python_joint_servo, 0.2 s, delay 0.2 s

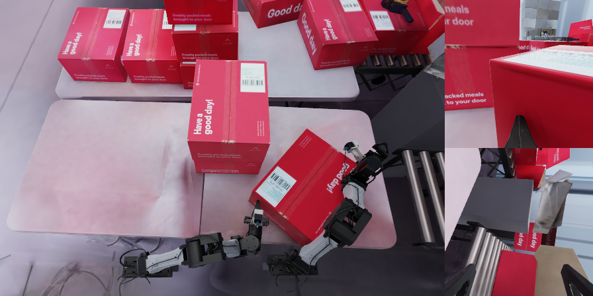R joints -38 113 71 32 8 -91, 445 -688 211, 68 -71 -18, 15 -11 98, 94. L joints -80 142 76 80 -71 10, 245 -164 121, 99 -16 7, -16 -99 2, 0. Camera -17 0 1248, 42 -1 -91, -1 -100 1
right.servo_j([-0.667, 1.978, 1.240, 0.552, 0.145, -1.580])
right.gripper.move(0.094)
left.servo_j([-1.399, 2.486, 1.318, 1.389, -1.235, 0.182])
left.gripper.move(0.000)

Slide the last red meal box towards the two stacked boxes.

right.servo_j([-0.693, 1.903, 1.155, 0.473, 0.245, -1.580])
left.servo_j([-1.332, 2.492, 1.299, 1.360, -1.147, 0.177])
